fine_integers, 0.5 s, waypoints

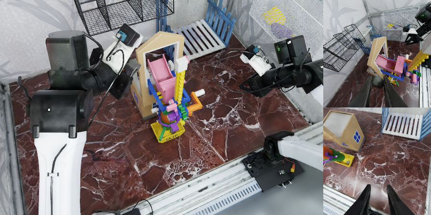R 217 -270 221, 57 23 -79, 33 -94 -4, 35. L 268 96 431, 49 -75 -45, -87 -43 -24, 26. Camera -105 181 857, 47 -21 -86, -40 -92 0
21715,-27006,22107,-28071,-4493,-9471,3506,26841,9570,43127,19367,-14144,13889,2562

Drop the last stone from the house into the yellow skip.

21447,-26846,21916,-27990,-4570,-9276,3576,26423,3630,40099,20555,-14240,10309,2376
